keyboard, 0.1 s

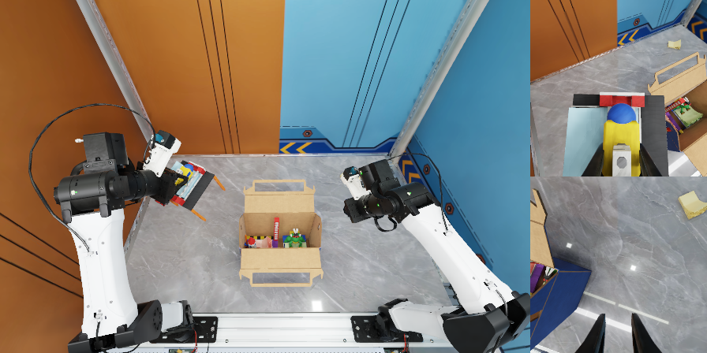R 253 639 414, -16 87 47, 94 -1 34, 26. L -221 469 400, 40 63 67, 86 -1 -51, 28. Camera 875, -1 76 65, 100 1 0

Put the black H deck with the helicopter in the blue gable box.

L> d9 r2 s3 e1 x6
